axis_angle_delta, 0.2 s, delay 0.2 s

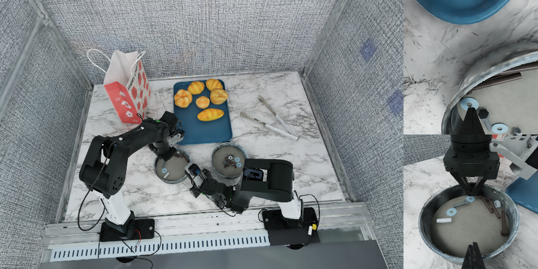R 193 72 51, 67 68 -29, 71 -71 -3, 0. L 289 168 30, 6 6 -100, -71 -70 -8, 0. Camera -142 14 935, 50 -1 -87, -6 -100 -2

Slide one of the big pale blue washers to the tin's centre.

right position: -0.2 -0.8 -1.4; rotation: -0.96 0.29 0.00 3.5
left position: 0.2 0.1 -0.6; rotation: 0.47 0.22 -0.85 0.7
